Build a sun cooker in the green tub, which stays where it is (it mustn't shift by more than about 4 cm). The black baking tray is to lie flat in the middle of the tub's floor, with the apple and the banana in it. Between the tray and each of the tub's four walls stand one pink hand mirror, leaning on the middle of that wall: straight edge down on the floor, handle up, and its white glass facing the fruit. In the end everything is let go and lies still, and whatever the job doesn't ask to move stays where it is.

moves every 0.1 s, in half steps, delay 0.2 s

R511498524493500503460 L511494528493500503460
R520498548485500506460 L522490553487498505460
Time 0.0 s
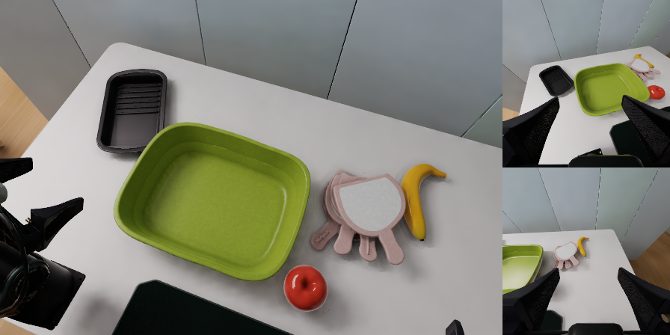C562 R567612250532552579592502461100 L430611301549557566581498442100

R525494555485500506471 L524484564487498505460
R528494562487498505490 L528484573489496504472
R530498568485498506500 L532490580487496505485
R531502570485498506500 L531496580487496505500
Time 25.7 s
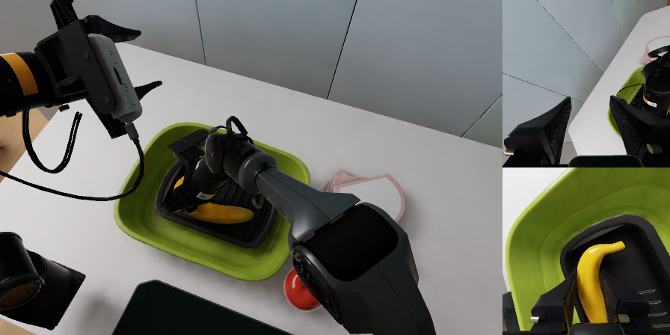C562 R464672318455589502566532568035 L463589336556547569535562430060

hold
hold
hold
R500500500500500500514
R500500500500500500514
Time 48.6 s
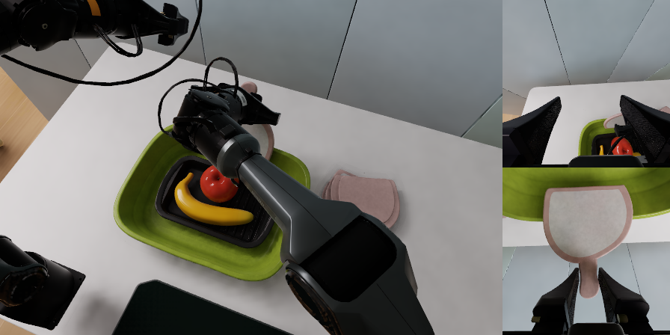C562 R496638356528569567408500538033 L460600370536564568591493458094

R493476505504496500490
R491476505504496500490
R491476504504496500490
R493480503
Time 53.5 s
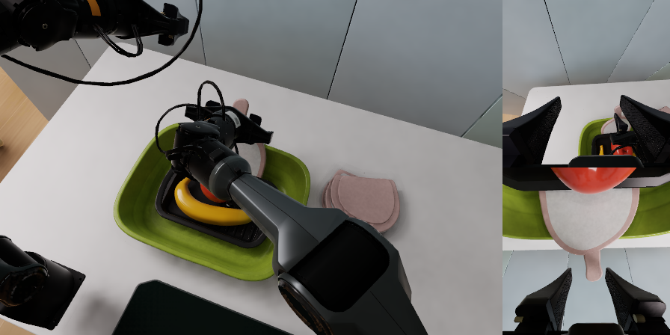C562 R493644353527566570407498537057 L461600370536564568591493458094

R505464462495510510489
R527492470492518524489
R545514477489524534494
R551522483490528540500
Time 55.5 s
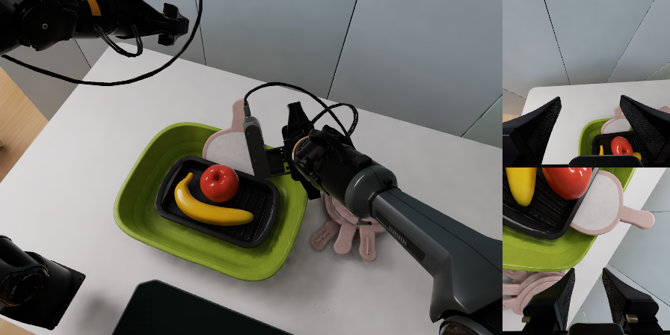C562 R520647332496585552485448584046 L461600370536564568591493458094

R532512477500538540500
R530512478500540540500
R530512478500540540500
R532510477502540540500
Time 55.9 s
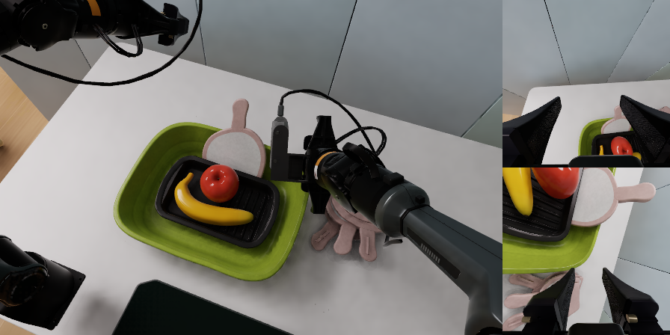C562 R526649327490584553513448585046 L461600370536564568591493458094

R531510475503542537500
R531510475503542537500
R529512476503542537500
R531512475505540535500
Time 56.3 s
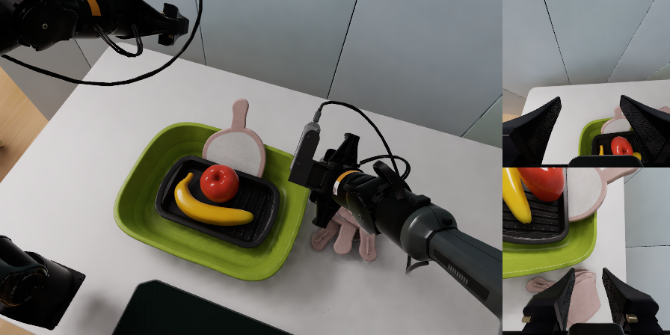C562 R531652323486582555538453579046 L461600370536564568591493458094

R531512475505544535500
R532512473505546535500
R532512473504546533500
R534512472505546530500
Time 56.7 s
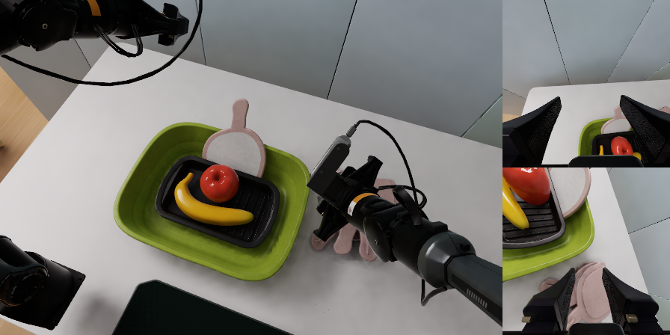C562 R535655317485579559562461568046 L461600370536564568591493458094

R536512471505546530500
R537514469505548530500
R537514469504548528500
R537512467506548528500
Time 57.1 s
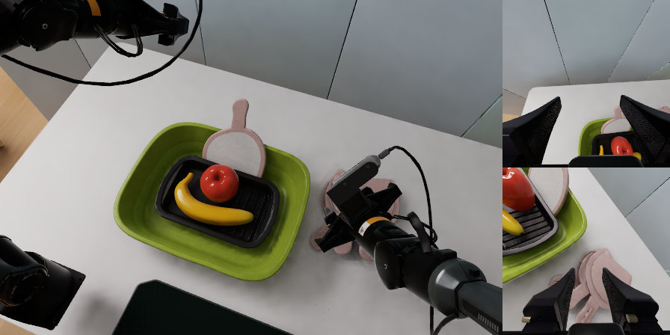C562 R540658311488576563582472550046 L461600370536564568591493458094

R540512465506550526500
R541512463506550526500
R541510463506548521500
R539508468505544519500
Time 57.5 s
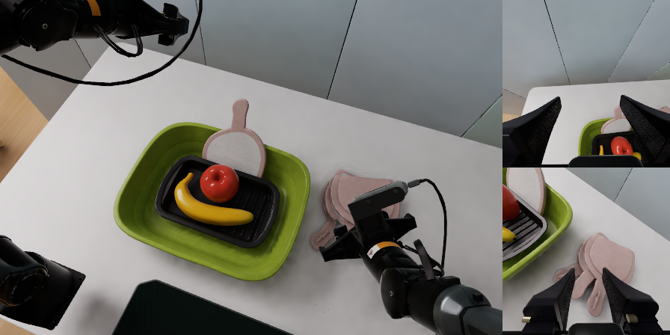C562 R545661304493574567595484527046 L461600370536564568591493458094

R533506475506536515500
R526504479505530513500
R521502483505524509500
R517500487503520507500
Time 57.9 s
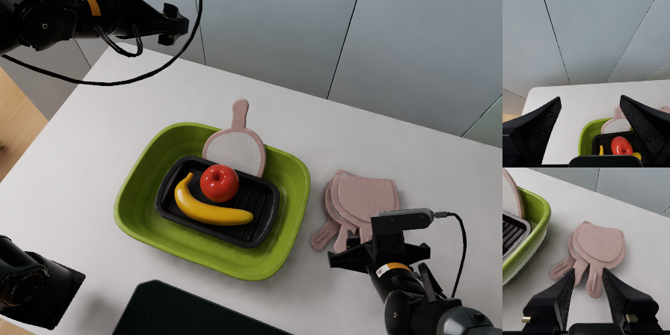C562 R551662298501573568600493505046 L461600370536564568591493458094

R515500488502518506500
R515502488502516506500
R515502488504516505500
R515502488504514505500
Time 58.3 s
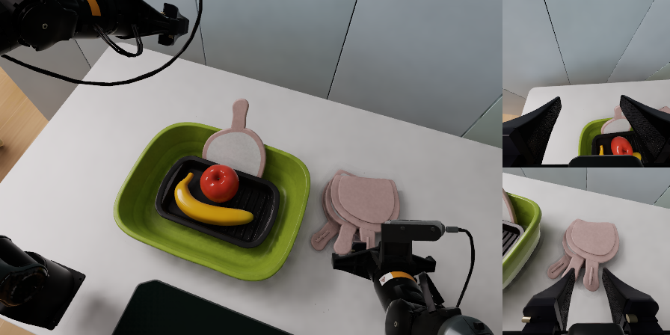C562 R553663295505572569600497495046 L461600370536564568591493458094

R511500494503510503500
R507502497501506502500
R506500500
R506500500
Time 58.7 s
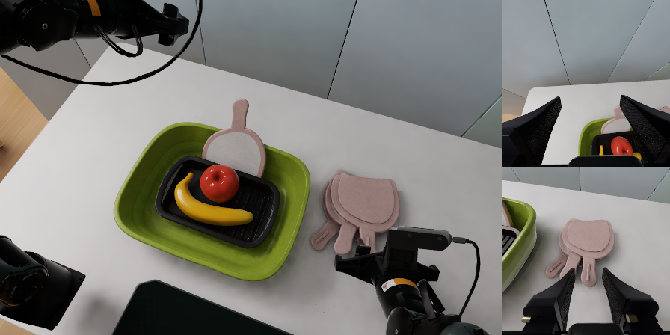C562 R555663294507572569599500489046 L461600370536564568591493458094

R504500500
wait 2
R504516509
R502526516500498500500
R500524517
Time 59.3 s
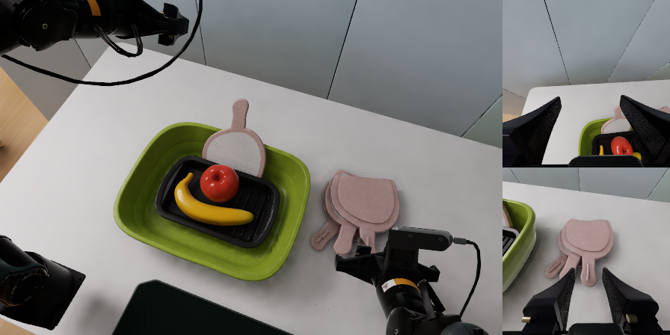C562 R555663294508572569599500488046 L461600370536564568591493458094

R500520522
R500520522
R501520519
R500516517
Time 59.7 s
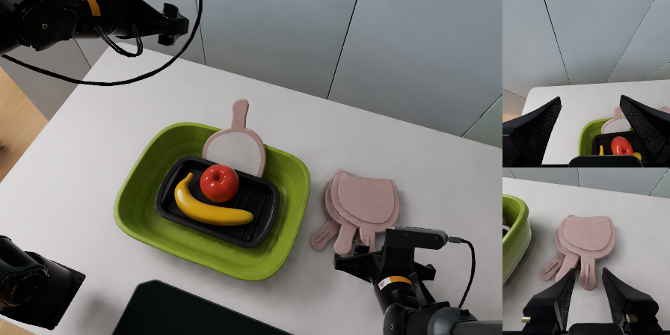C562 R555667295508572569599500489046 L461600370536564568591493458094

R500514517
R500516517
R499514515
R499512513
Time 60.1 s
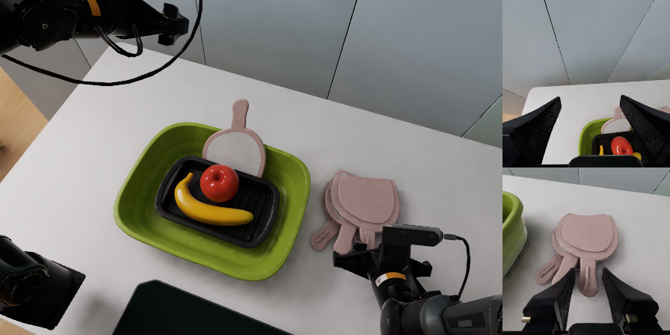C562 R556670297508572569599500489046 L461600370536564568591493458094

R498510511
R499506509
R498504507
R498502507
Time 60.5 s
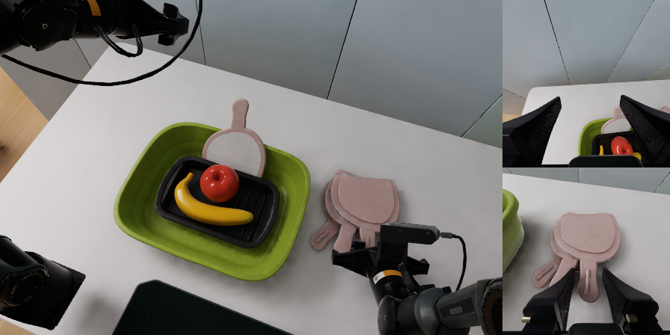C562 R556672298508572569599500489046 L461600370536564568591493458094

R500502504
R500502504502498499460
R500502504502498499460
R499500503500500500468
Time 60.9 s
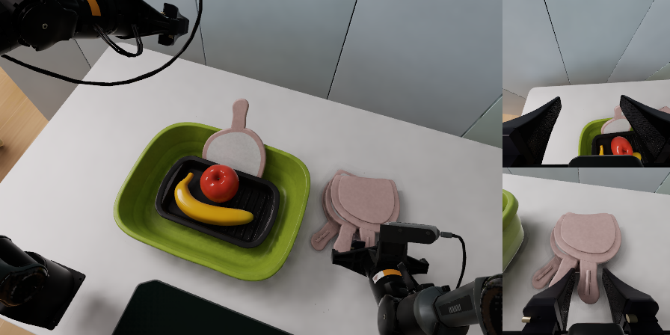C562 R556672299508572569599500489039 L461600370536564568591493458094

R499500503500500500468
R500500500500500500468
hold
hold
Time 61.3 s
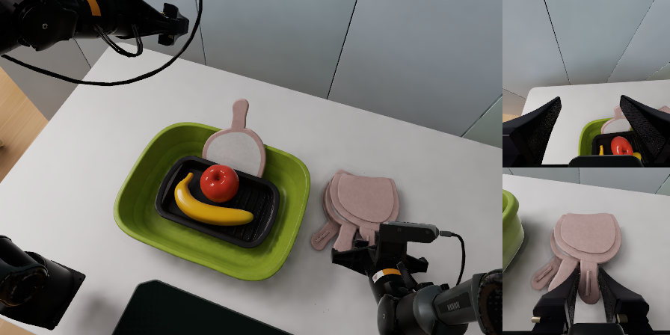C562 R556672299508571570599500489032 L461600370536564568591493458094

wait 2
R503488501
R503474501499502498490
R500450500
R500430500500500500490
R488440507497506514490
R475456512495512527490
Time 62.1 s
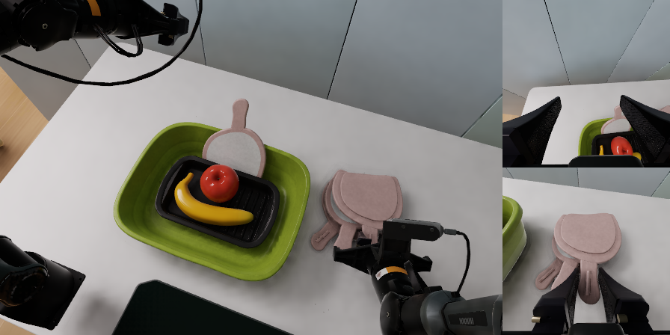C562 R556668299508572569599500488032 L461600370536564568591493458094

R467468515493518537490
R465468515492522541490
R463464514490524542490
R461460515490524542490
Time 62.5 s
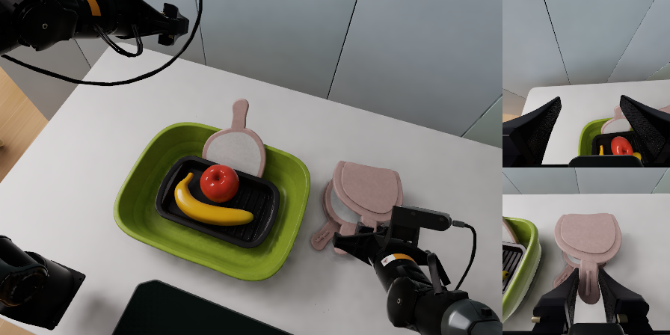C562 R552661301503574567597513481032 L461600370536564568591493458094

R460458513490522542490
R457456512491522544490
R459454509491520544490
R460450509491520544490
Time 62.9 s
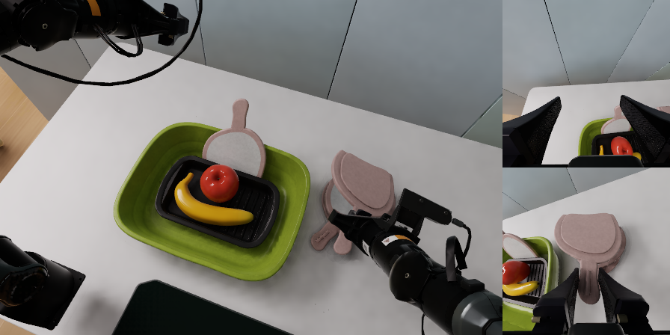C562 R546654304493578562587536465032 L461600370536564568591493458094

R462446508490520542490
R462444508489520543490
R464444505489520543490
R465442503489518543490
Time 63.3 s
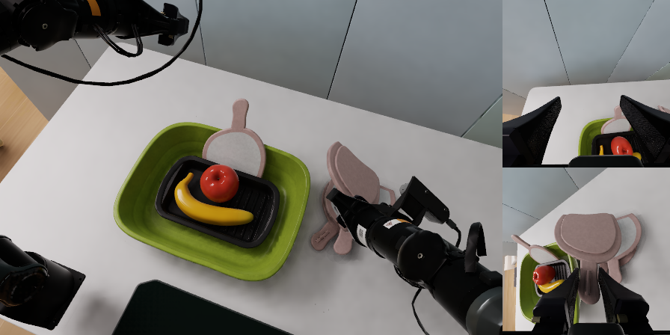C562 R540648305482578560573551454032 L461600370536564568591493458094

R465440503489518543490
R465438503487518545490
R465434503487516545490
R465432503487516545490
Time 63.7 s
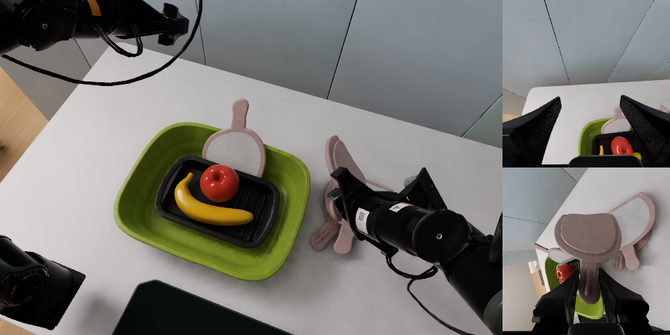C562 R535640306471577557554562443032 L461600370536564568591493458094

R464432501487516544490
R463430499487516544490
R465430498485514544490
R465430498485514546490
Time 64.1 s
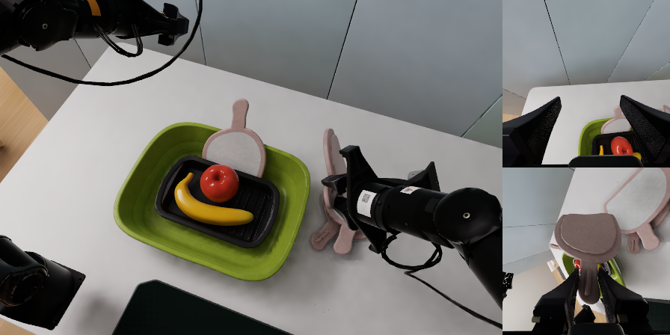C562 R530631307459573554532567433032 L461600370536564568591493458094

R465434498483512545490
R465440498481512546490
R467450498478512545490
R466462496476510543490
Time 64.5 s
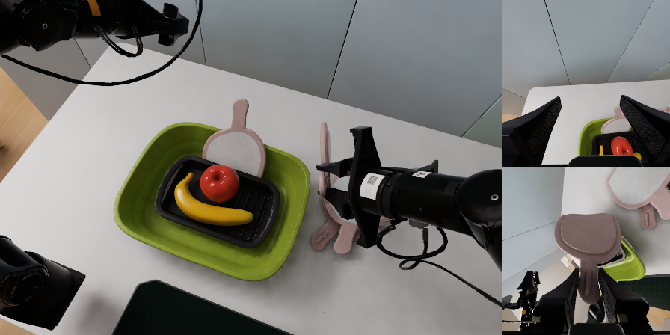C562 R525620308446566552507565424032 L461600370536564568591493458094

R466480496473510540490
R467492498470508539490
R471504498467508538490
R475510497467508538490
